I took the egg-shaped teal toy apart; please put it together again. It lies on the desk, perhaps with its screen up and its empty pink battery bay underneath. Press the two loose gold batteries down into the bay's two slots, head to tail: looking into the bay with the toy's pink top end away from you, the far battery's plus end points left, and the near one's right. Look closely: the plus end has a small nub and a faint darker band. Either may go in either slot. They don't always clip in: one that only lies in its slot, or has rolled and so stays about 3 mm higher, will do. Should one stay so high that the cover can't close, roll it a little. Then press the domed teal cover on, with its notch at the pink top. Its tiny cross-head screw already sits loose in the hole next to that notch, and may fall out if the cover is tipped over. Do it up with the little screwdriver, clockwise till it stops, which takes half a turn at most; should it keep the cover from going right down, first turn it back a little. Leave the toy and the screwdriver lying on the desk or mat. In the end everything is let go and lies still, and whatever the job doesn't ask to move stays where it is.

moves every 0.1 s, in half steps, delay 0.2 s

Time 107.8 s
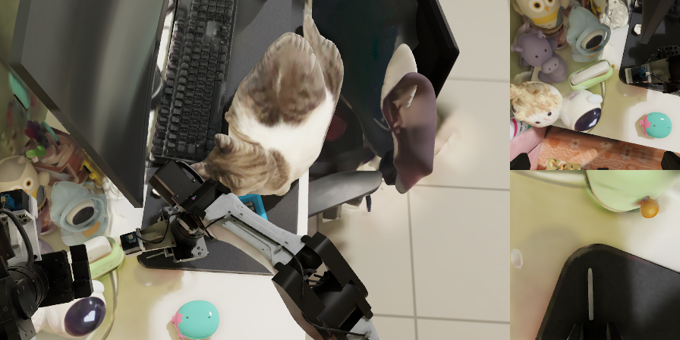C564 R461772343458591494469493595019 L433701312492587548598498519095

R503504499
R503504499
R503502499
R503502499500500500482
R503502499500500500482
R503502499500498500495
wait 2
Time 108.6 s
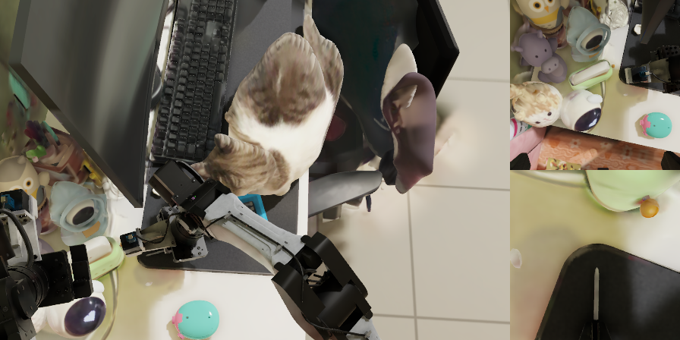C564 R461772343458591494469493595005 L433701312492587548598498519095

hold
R505480498
R507456499
R510434499
R507412499
R508396493496508502496
R514388487492516502496
R522396473485528498496
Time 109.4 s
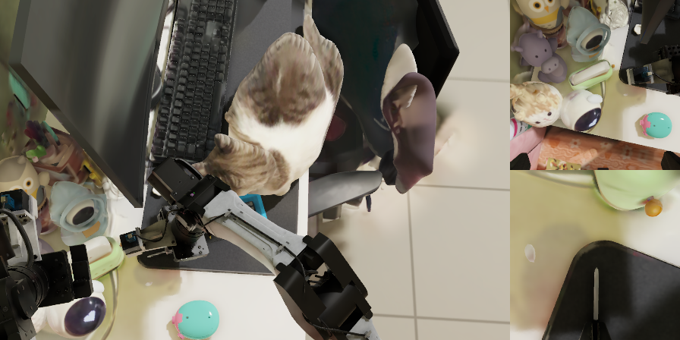C564 R462769342461592492468495595005 L433701312492587548598498519095

R524400465480538498496
R522408462478544499496
R524418458476548498496
R527432453472550496496
R524438449471550495496
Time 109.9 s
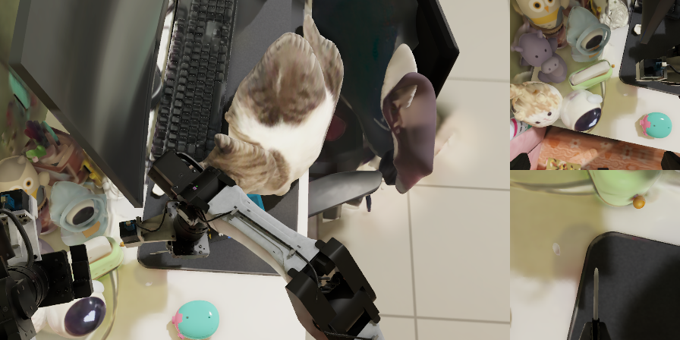C564 R466760338463592489488507599005 L433701312492587548598498519095

R520438449470550497496
R515436449470550497496
R513436452469550498496
R508438457469550498496
R508442461469548498496
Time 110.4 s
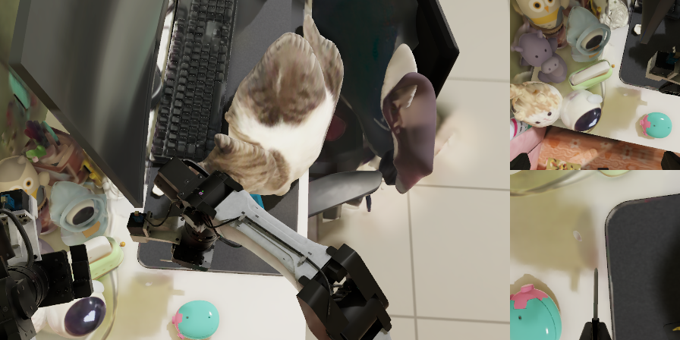C564 R471758332467593484516523596005 L433701312492587548598498519095

R507444463469548498496
R506444464469548498496
R505442466469550498496
R503442470470550497496
R502442471470550497496
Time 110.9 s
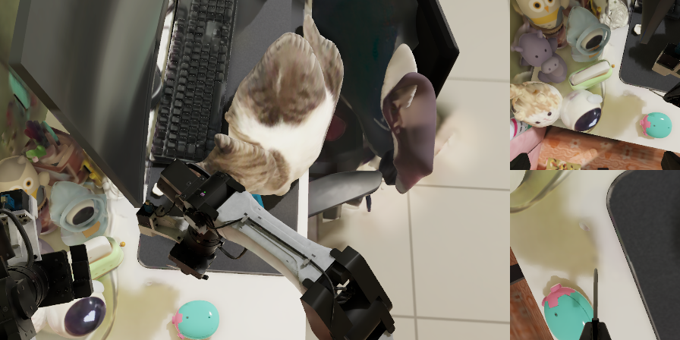C564 R473756327467592477544537582005 L433701312492587548598498519095

R502442476470550497496
R500442479470550499496
R499442481470550499496 L519516499501492494491
R496442482470550499496 L539532499502482488491
R497444485470550499496 L557544498504474481486
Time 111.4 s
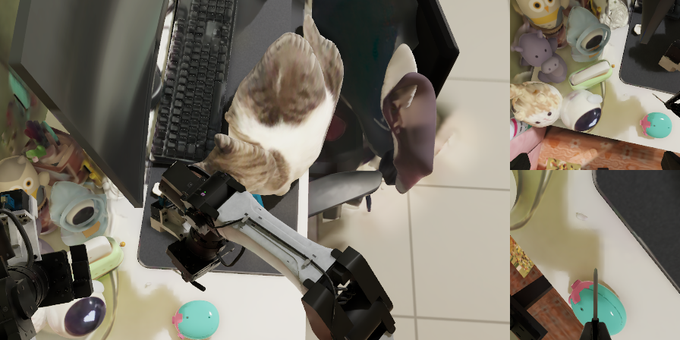C564 R474755323466589470568545558005 L434701312492587548598498519093

R498444487469550498496 L556540499506468481490
R499446490470550497496 L549536503509462480485
R499448490470550497496 L547536506509460480490
R499448490470550497496 L549538507509458480486
R498450492470550497496 L548538509509458480491
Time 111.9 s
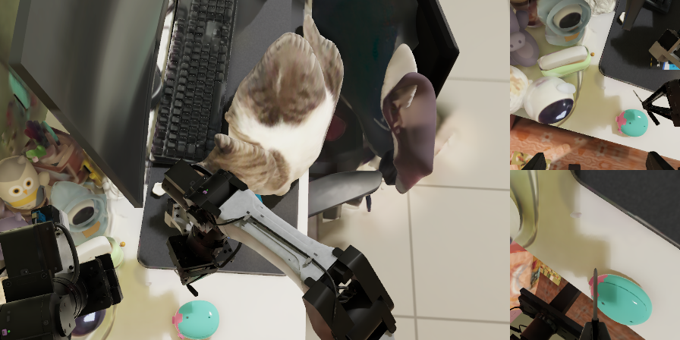C564 R474754321463586465583548528005 L446710310498589546595487529070

R498452492470550497496 L546538508511456481486
R499454490470550497496 L545538509511456481490
R496452491470550497496 L545538509511456481486
R495448493470550499496 L544538511511456481490
R493444496474548501496 L540536511511456481486
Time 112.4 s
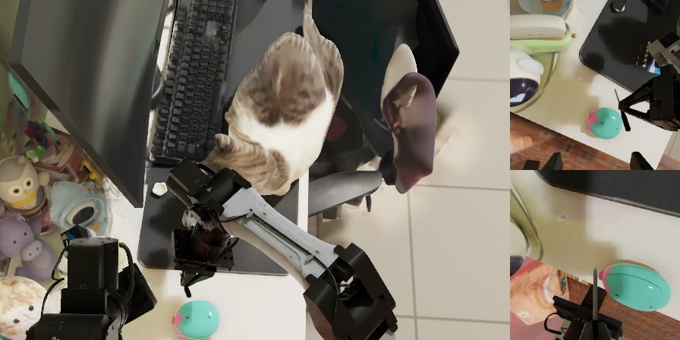C564 R474753319459583461590542494005 L459720310500588547585476546048

R495444497478544502496 L534530510510460483490
R494444499483538502496 L526522510511464485495
R494446499490526506496 L512510511509472492500
R495448497492522507496 L508508509508476493491
R497450498492520507496 L505506507507478495491
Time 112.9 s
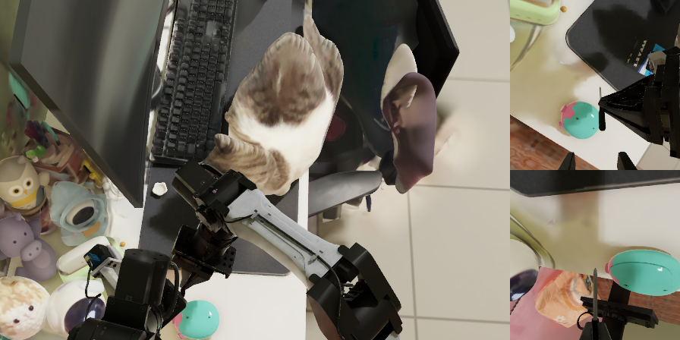C564 R474753318454579460588533465005 L468728310501588548573466560031

R498450499494518506496 L507512504505482496495
R498450499494516506496 L508512502505484496500
R498450499496516507496 L505512503504484498500
R499450497496516507496 L506512501504486498500
R499450497496514507496 L505512503504486498500
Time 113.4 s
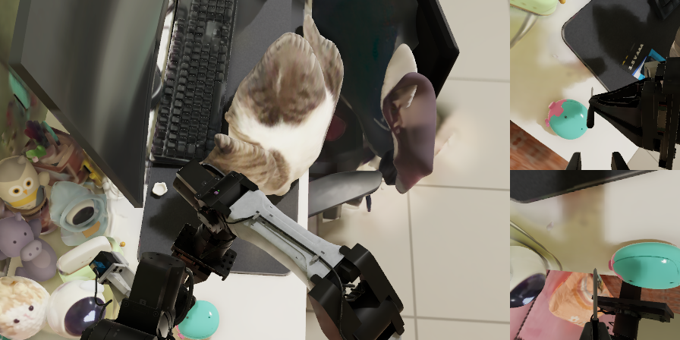C564 R473752318452578460585529455005 L471730311501587550565462565023

R498448499498512508496 L503510502503488499500
R497450501500508509496 L498508503503490502500
R500450500501506510496 L495504502503492502500
R500452500501504510496 L492506502502494504500
R500452500503504511496 L493504501502496504500
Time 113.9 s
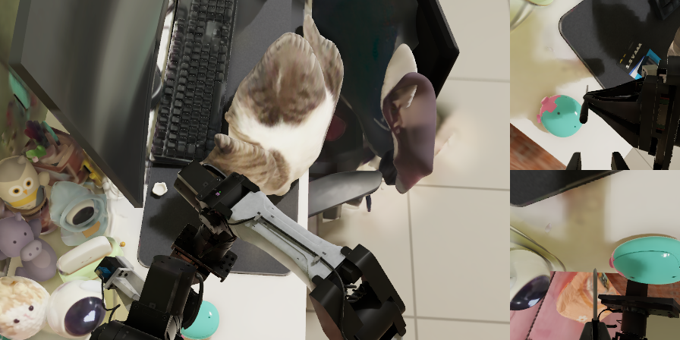C564 R473752318451578460582526449005 L473731311501586551561459568023

R500456500502504508496 L493504501
R499470497502502505496 L493502501
R499490497 L496500500
R501504498
R501508498
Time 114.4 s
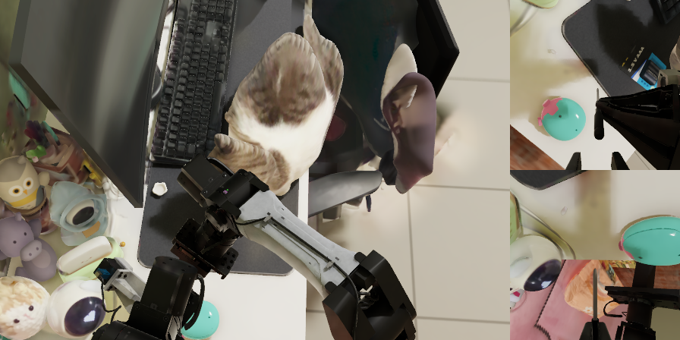C564 R473745318446576463580531448005 L473732311499586551560459569023

R500508500
R500506500
R500506500
R500506500
R500506500
R500506500
R500506500
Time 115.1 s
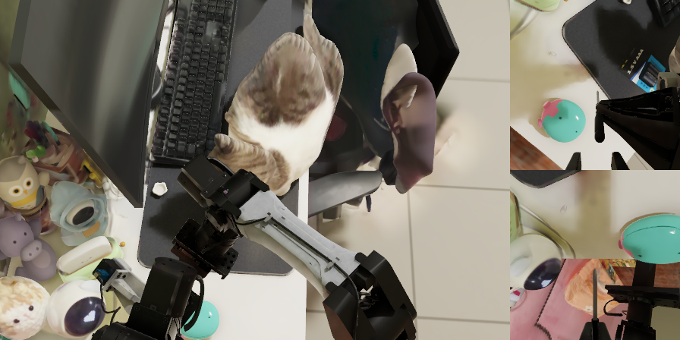C564 R473745318446576463580531448005 L472732311499585552560459569023

R500506500
R500506500 L500512512499502497500
R500506500 L500520521
R500506500 L500526525498504495500
R500506500 L502520522498506496500
R500504500 L504518518498506496500
R500504500 L506516517499506497500
L505520516
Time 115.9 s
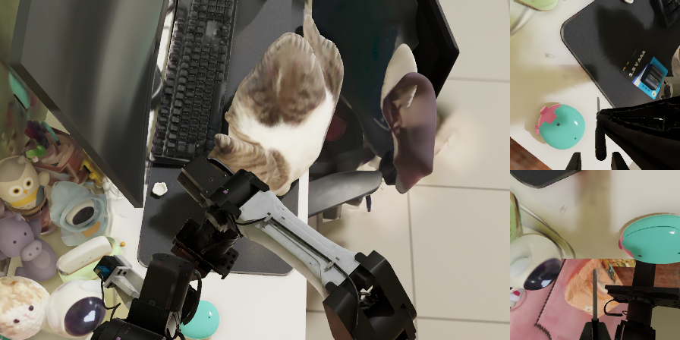C564 R473745318446576463580531448005 L472735313500586552560459569023

L503522515
L503520515
L503520515
L502516513
L501510510
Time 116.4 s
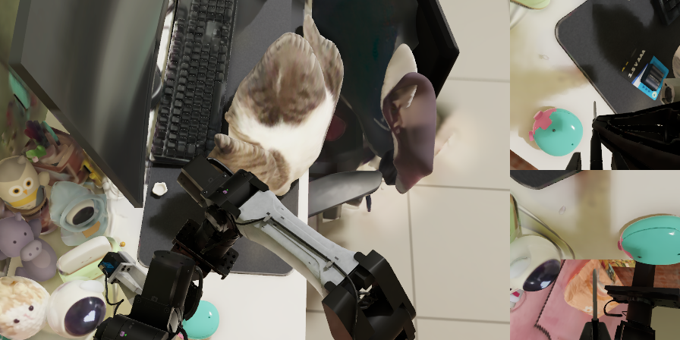C564 R473746318447576462580530448005 L473738316501585552560458568023

L501506507
L501506507
L500506504
L500506504
L500504504
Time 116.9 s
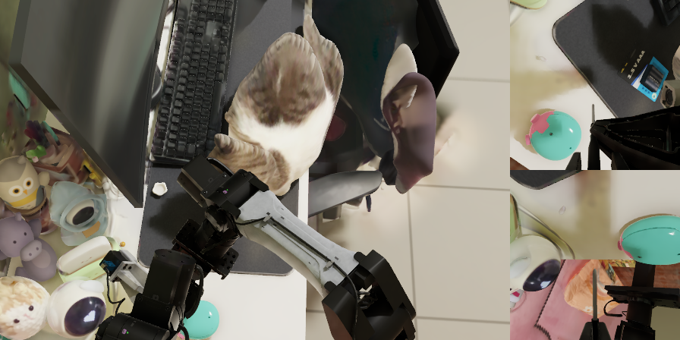C564 R473746318447576462580530448005 L473739316501585552560458568023

L502502504
hold
hold
hold
hold
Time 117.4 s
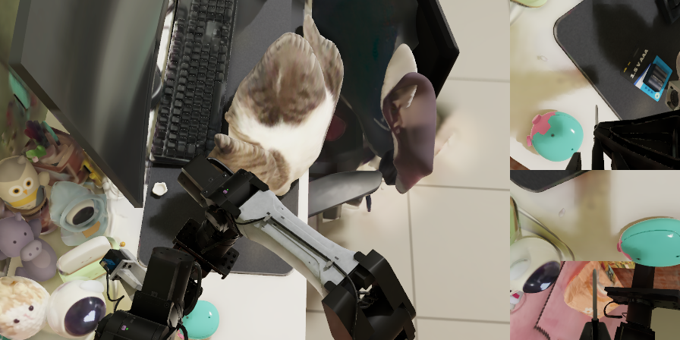C564 R473746318447576463580530448005 L473740317501586551561459568023

L502498501501500498477
L502498501501500498477
L500498500500500500492
L500498500500500500493
L500498500501500498493
L500498500501500498493
R500498500499500502518
R500498500499500502518
R498500499499500502514
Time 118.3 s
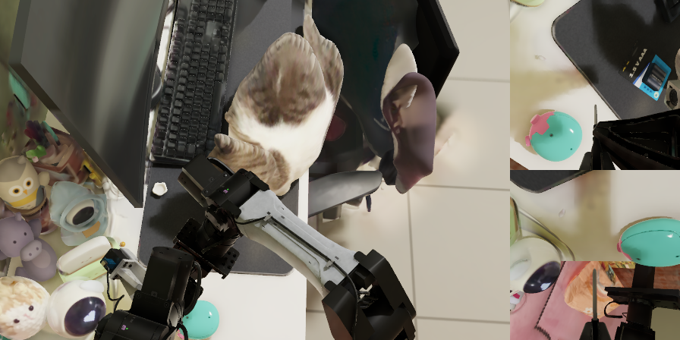C564 R473746318447576463580530447008 L473740317502586551561458567007

hold
L497500498
L497500498
R518480513 L497500498
R535458524503500499500
R534458521
R552462518513498498500 L499502493487494502493
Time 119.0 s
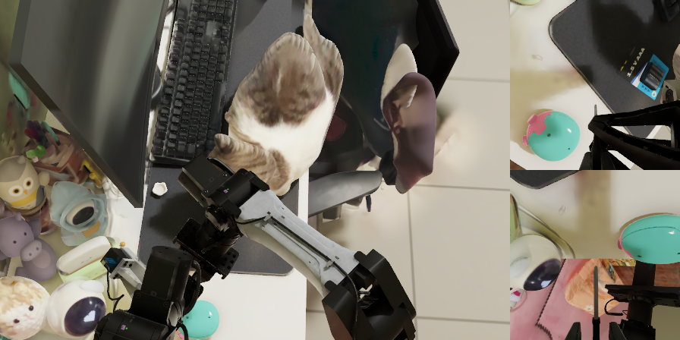C564 R474745318446575462579529447022 L473739317503586551561457567007

R571476504520498493500 L501502487474490501493
R573478497523496492500 L502502488472488500493
R582476498532496493500 L504502484468488500494
R587480505539498492500 L505508475462486499493
R585492504537498491500 L506508473462488499494
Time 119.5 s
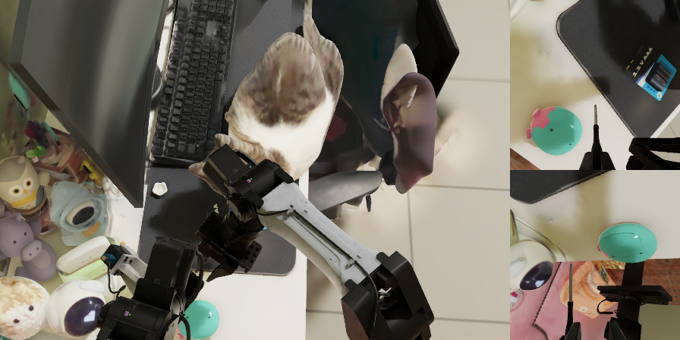C564 R484742320448578465580529447022 L473739317501589545558463573007

R585494509542498491500 L507510472460488498494
R584496513546498492500 L505512466457486499494
R582498514544498491500 L506510469457486499493
R585496516545498489500 L504512468457486499493
R580496520545498489500 L504514465457486499494
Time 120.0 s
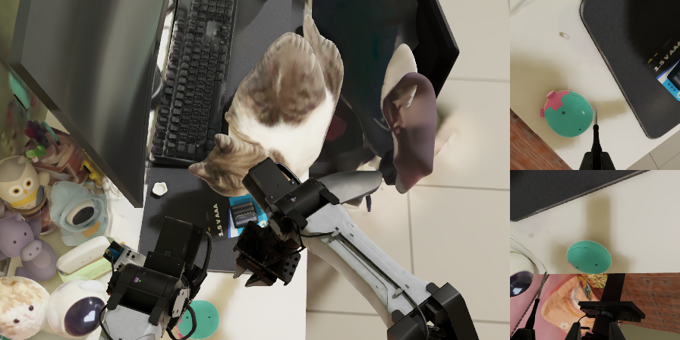C564 R501743318453586479581533452022 L474740315499596526552478582007

R578500517543498490500 L502514464459486500493
R556496518534498492500 L503510467466490499494
R547494518532498493500 L501514470475492500493
R540494518529496493500 L500516475479494500494
R542494515526498494500 L500518479482494499494
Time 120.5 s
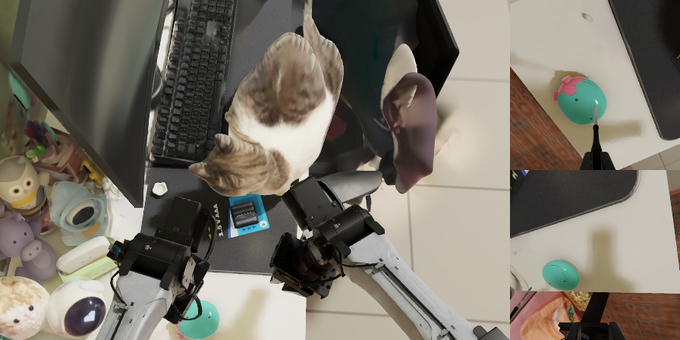C564 R515744317458591495583536457022 L475741313498600509547493588007

R538492514525498493500 L499522481484496500494
R531490515524498495500 L499522481484496500493
R527490513521498496500 L499522481485496503494
R527492513519498495500 L499524481483496502494
R527490513519498495500 L499524481483496502494
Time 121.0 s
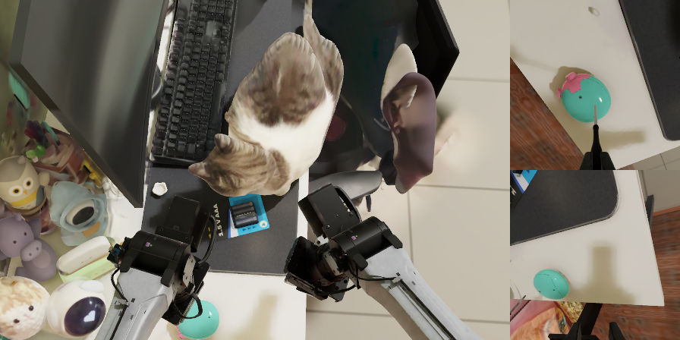C564 R521745318460592502584538461022 L475742313499600506545495589007

R525492512519498495500 L499524481486498501494
R522490510518500496500 L499522481486498501494
R516490512515500497500 L498520483487498502494
R511488513513500498500 L499516486487498502494
R508488514513498498500 L499516486487498502494
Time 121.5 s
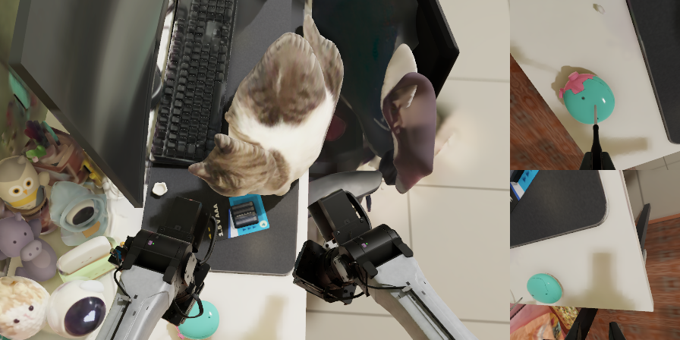C564 R524746317461592506585538463022 L475744312499600503545497589007

R507488513513498498500 L499516486487498502494
R507490513513500498500 L497514485487498502494
R506490510510500499500 L497512485490498501494
R505494507507500499500 L499506486493498501494
R502498504 L498504487495498502494
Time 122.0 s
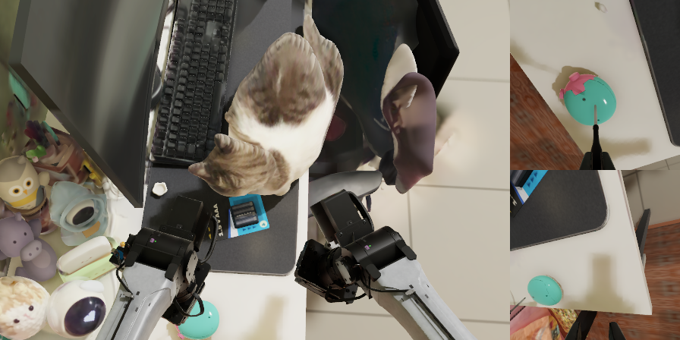C564 R525745319462592510585539465022 L475746312499600501544500590007

L498500492
L498500495
hold
hold
hold
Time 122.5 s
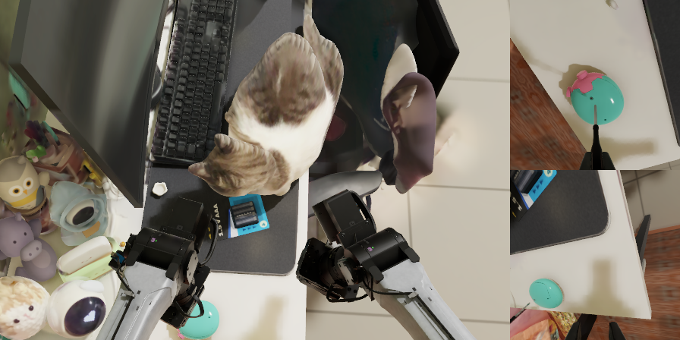C564 R526744319462592512585540466022 L475746310498600498543502590007

hold
L500506500
L499512497
L499510497
L501510503
L501508507505500498494
L502506508506500497494
L501502510506500497494
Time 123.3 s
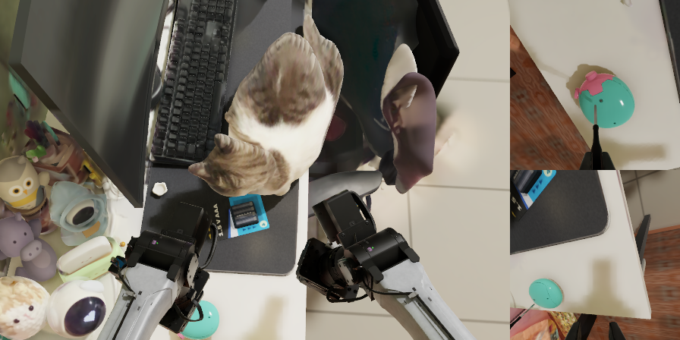C564 R526744319462592512585539466022 L474749308497600495543505590007

L503498511508502498494
L503498511508502498494
L503498511508502498494
L503498511508500498494
L503498511506500497494
L503498511505500498494
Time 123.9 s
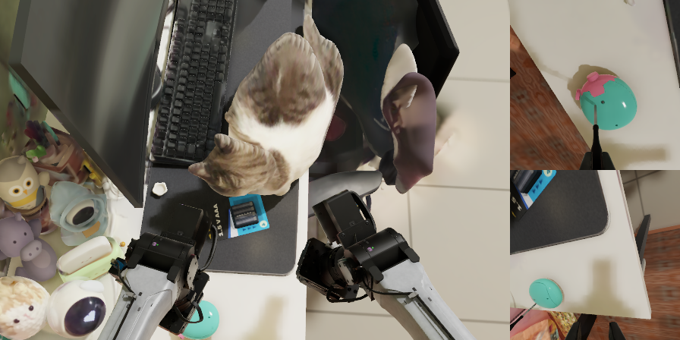C564 R526744319462592512585539466022 L474749308497600495543505590007

L503498511
L501498510
L501498510
L502498508
L501500507
L502500505
hold
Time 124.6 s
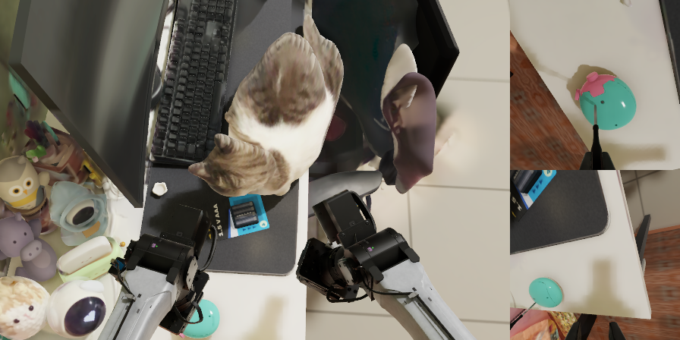C564 R526744319462592512585539466022 L474749308498600497543504590007

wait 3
L501502503
L503504506
L502504505
L502504505
L502504505
L502504504
L502504504
L501504503
hold
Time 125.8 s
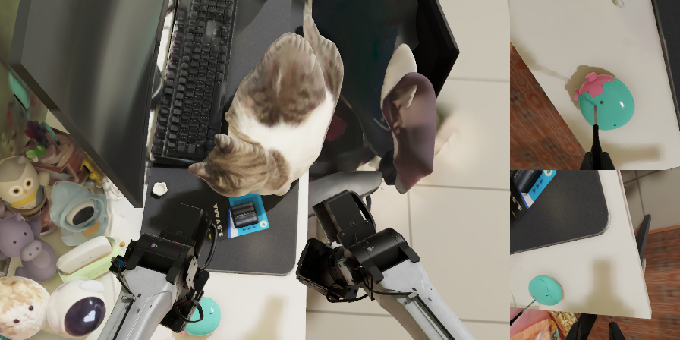C564 R526744319462592512585540466022 L475749310498600498543502590007

hold
L499504497
hold
L499502497
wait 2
L499502497
hold
L500504500
L501506503
L501506503
L501506503
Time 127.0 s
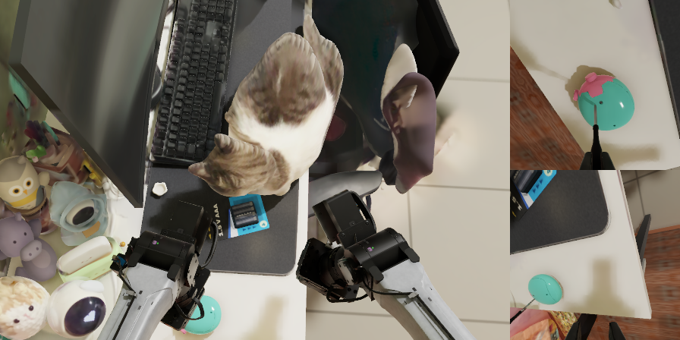C564 R526744319462592512585540466022 L475749310498600498543502590007

L501506503
L501506503
L501506503
L501506503
L501506503
L501506503
L501506503
L501506503
L501506503
L501506503
L501506503
L501502503
L501498503
L501496503
L501492503
L500490500
L500488500
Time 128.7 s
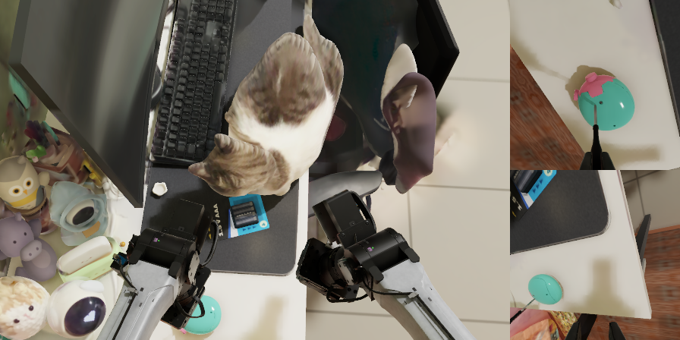C564 R526744319462592512585540466022 L475749310498600497543504590007

L500488500
L501488503
L501488503
L501488503
L500488500
L498490499
L499492497
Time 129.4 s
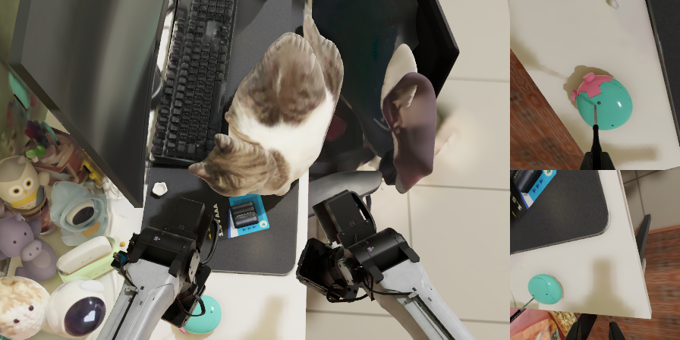C564 R526744319462592512585540466022 L475749311498600498543503590007

L498494495
L498494495
L497496494
L497496494
L498496495
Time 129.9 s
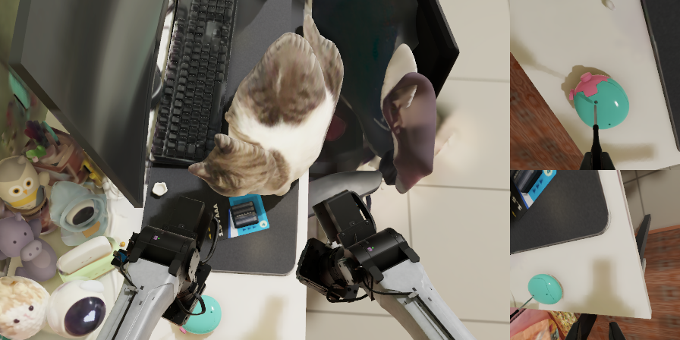C564 R526744319462592512585540466022 L475748312498600498543502590007

L499496497
L499496497
L500496500
hold
hold
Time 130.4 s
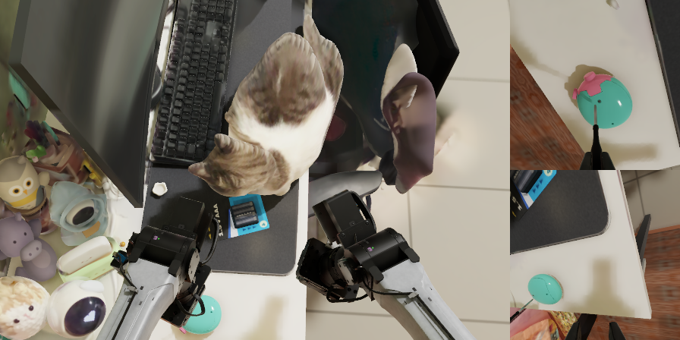C564 R526744319462592512585540466022 L475748311498600497543503590007

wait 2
L502504505
L502506508
L502506508
L502506508
L501506507
L501508507
L502508505
L502508505
L502508505
L502508505
L500508504
L501506503
hold
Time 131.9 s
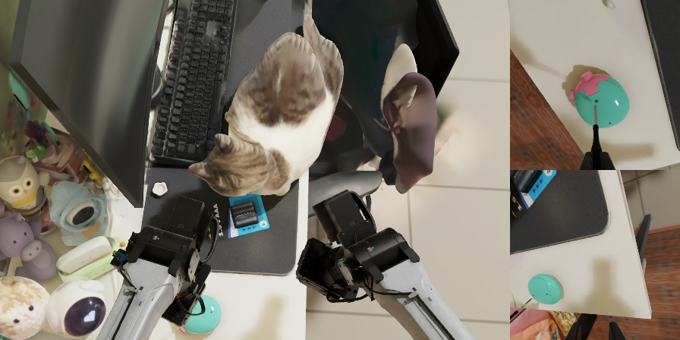C564 R526744319462592512585540466022 L475748312498600498543502590007

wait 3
L498502499
L498504499
L499504497
L499504497
L499504497
L499504497
L498504496
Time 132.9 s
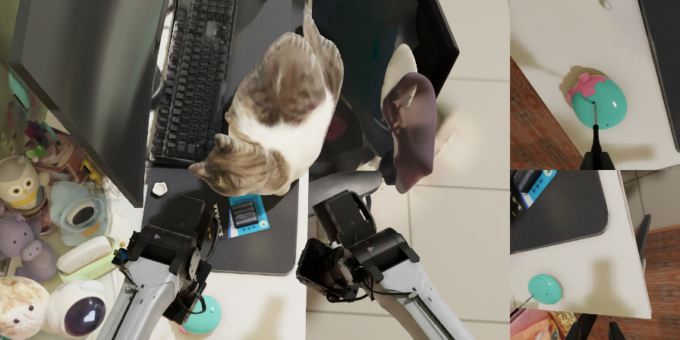C564 R526744319462592512585540466022 L476749312499600499543502590007

L498504496
L498504496
L498504496
L498504496
L499502497
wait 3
L498502499
L498504499
L498504499
hold
hold
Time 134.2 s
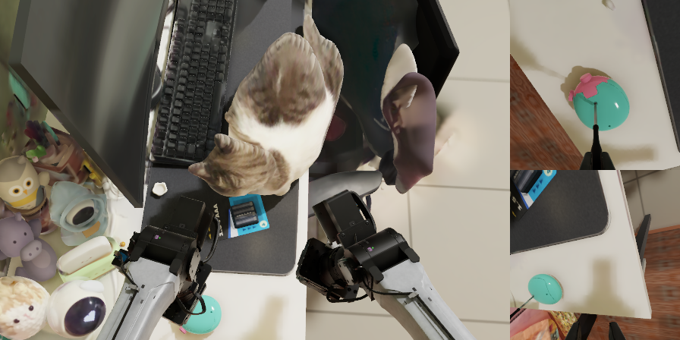C564 R526744319462592512585540466022 L475749312498600498543503590007

hold
L500504500
L500506500
L500506500
L500506500
L500506500
L500506500
L500506500
L500506500
L500506500
L500506500
L500506500
L500506500
L500506500
L500506500
L500506500
L498504499500516500494
L498504499498530499494
L498504499498574499494
L498504499498612499494
L498504499498642499494
L500504500498658499494
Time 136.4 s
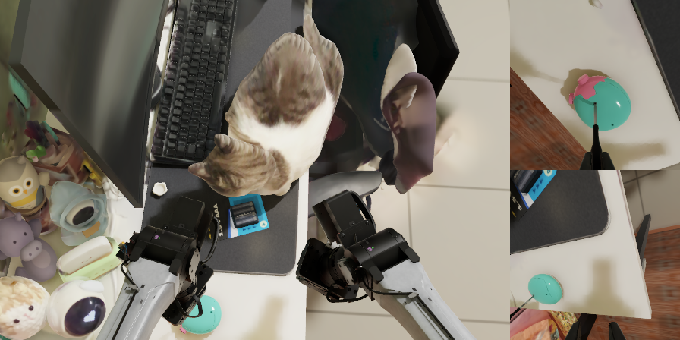C564 R526744319462592512585540466022 L476749312498600498560502580007

L498506499498634499494
L498506499497608501494
L498506499497606501494
L498506499497616501494
L498506499497628501494
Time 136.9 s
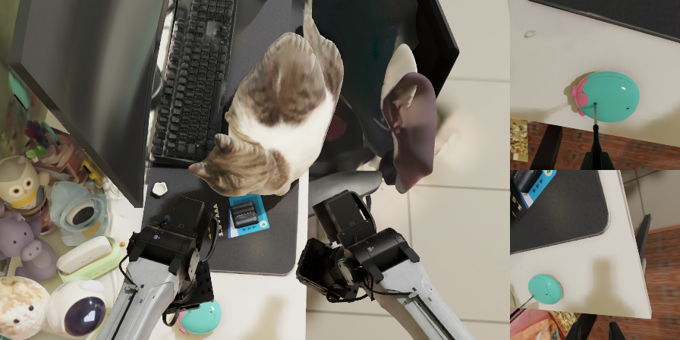C564 R526744319462592512585540466022 L476749311499600500599501515007

L498508499497634501494
L498506499497600501494
L499504502500562500494
L499498502500532500494
L499494502498516499494
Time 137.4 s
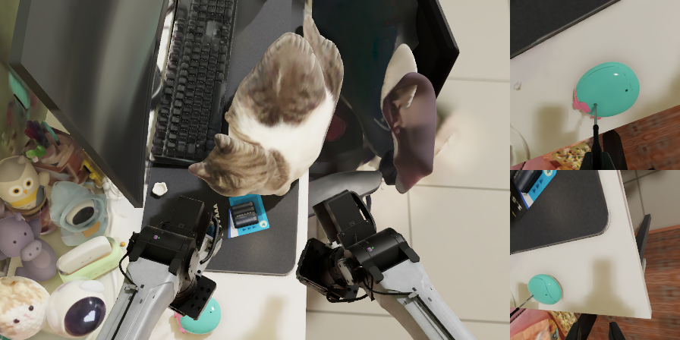C564 R526744319462592512585540466022 L476749310500600501587501451007

L499484502498510499494
L499474502
L499474502
L501476503
L504478505
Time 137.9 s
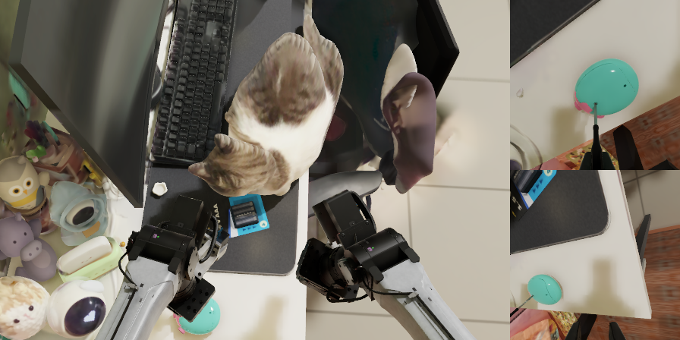C564 R526744319462592512585540466022 L475749310499600500582501442007

L506480506
L506484506
L505492503
L503496499
hold
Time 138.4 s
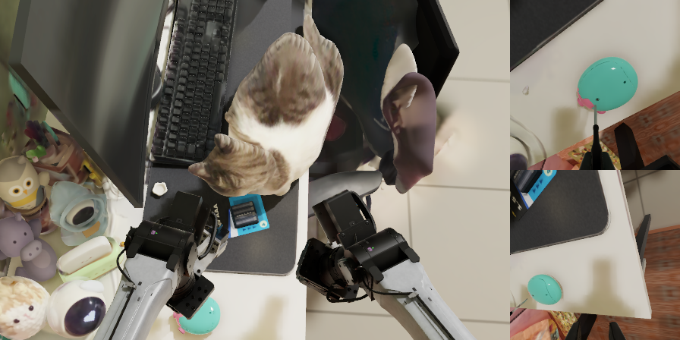C564 R526744319462592512585540466022 L475746311499600500581501441007

hold
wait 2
L512494500515494494494
L523488499526490490494
L531482499536486486494
L537476500542484482494
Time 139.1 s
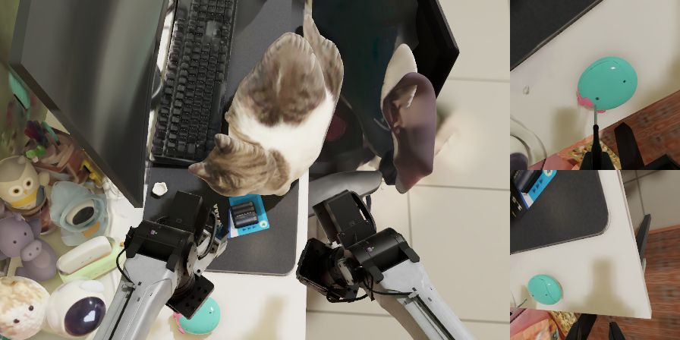C564 R526744319462592512585540466022 L475746311499600501581501442007

L543478506545482482494
L543484508545480482494
L541488512546480480494
L539490517548478481494
L538492522550478480494
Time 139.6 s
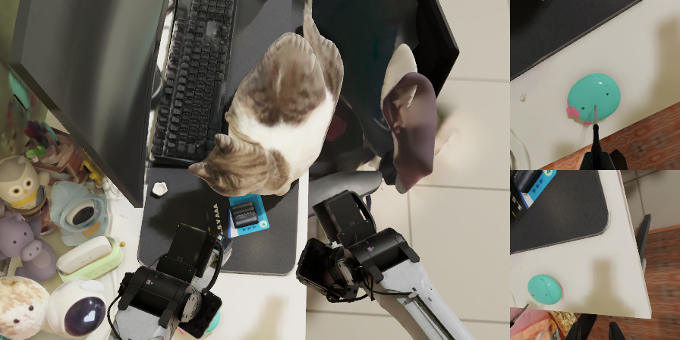C564 R526744319462592512585540466022 L481743308508597523586506448007

L541494525550476480494
L540498527551476478494
L541500530554474478494
L540500532554474478494
L541496533557474477494
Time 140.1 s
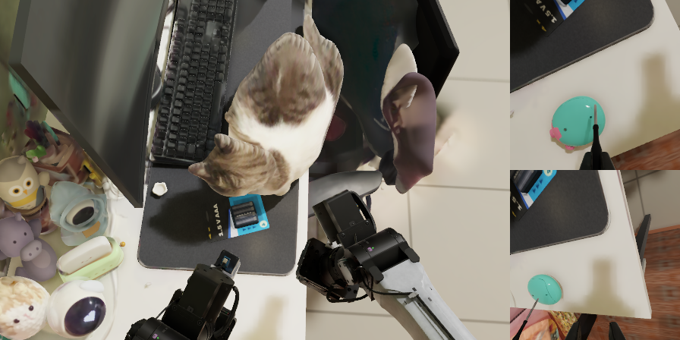C564 R526744319462592512585540466022 L488745306513588546590509457007

L539494536559474473494
L538496535560472472494
L534498533561472470494
L534496533562472468494
L532498532560472467494
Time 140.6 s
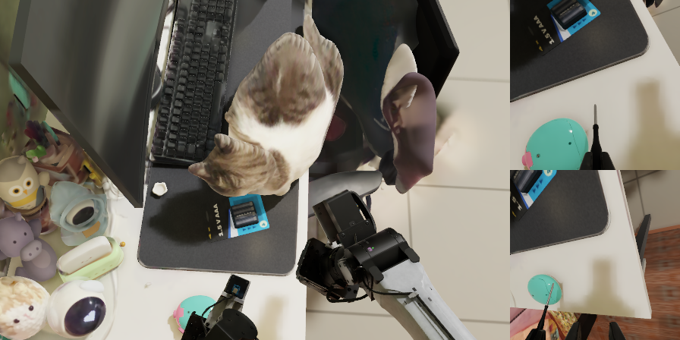C564 R526744319462592512585540466022 L494752307514573567594512467007

L531500531560472467494
L532496529562472464494
L531490527564472460494
L526484526558474459494
L521476523551478458494
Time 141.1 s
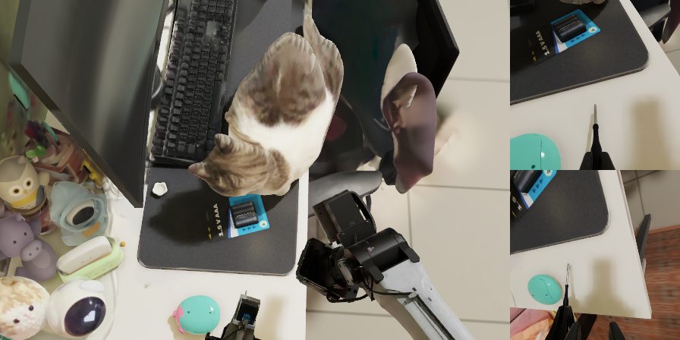C564 R526744319462592512585540466022 L500765308511551585597515479007

L513466517538484462494
L506470510527488469494
L502476505519492474494
L499492502515494481494
L495502497511494485494
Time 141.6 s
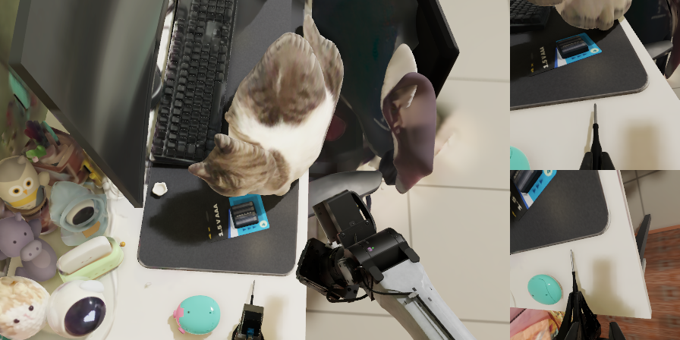C564 R526744319462592512585540466022 L503766311510535593599507487007

L495498497511494485494
L495494497510496487494
L494500494509496489494
L492504493507496492494
L492504493504498493494
